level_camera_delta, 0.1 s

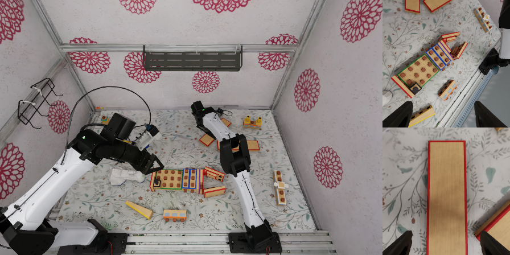R 105 838 662, 34 86 38, 74 1 -67, 87. L -139 608 341, 60 78 15, 65 -36 -67, 77. Camera 890, -1 77 63, 100 1 0

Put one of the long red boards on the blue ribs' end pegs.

R500503499499500500501 L500500500500500500501
